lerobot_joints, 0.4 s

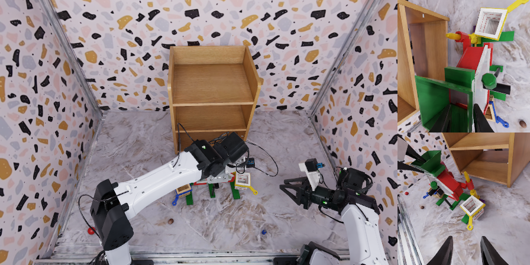R joints -24 53 37 -47 -66 -41, 221 -244 188, 55 73 -40, 65 -68 -34, 33. L joints -57 101 98 -60 -19 35, 278 -13 221, 52 -14 -84, -86 -10 -51, 25. Camera -127 69 883, 64 -3 -77, -2 -100 2
{"right_j1.pos": -24.4, "right_j2.pos": 52.9, "right_j3.pos": 37.1, "right_j4.pos": -47.1, "right_j5.pos": -65.7, "right_j6.pos": -40.5, "right_grip.pos": 36, "left_j1.pos": -57.2, "left_j2.pos": 100.9, "left_j3.pos": 98.1, "left_j4.pos": -59.5, "left_j5.pos": -18.6, "left_j6.pos": 34.9, "left_grip.pos": 27}

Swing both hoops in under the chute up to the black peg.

{"right_j1.pos": -15.7, "right_j2.pos": 78.1, "right_j3.pos": 47.6, "right_j4.pos": -38.5, "right_j5.pos": -68.5, "right_j6.pos": -49.1, "right_grip.pos": 0, "left_j1.pos": -58.8, "left_j2.pos": 98.0, "left_j3.pos": 100.6, "left_j4.pos": -66.5, "left_j5.pos": -18.2, "left_j6.pos": 31.3, "left_grip.pos": 27}
